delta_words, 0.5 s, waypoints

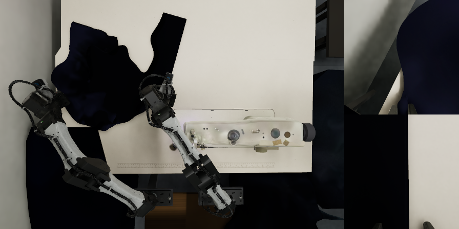R -9 978 101, 15 81 57, 96 1 -26, 37. L -501 974 72, -26 82 50, 89 0 46, 9. Camera 993, 2 100 -2, 100 -2 0

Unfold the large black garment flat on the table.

R right 1 down 10 near 3 tipnear 1 tipright 1 close 37 L up 1 tipaway 1 cw 1 close 9
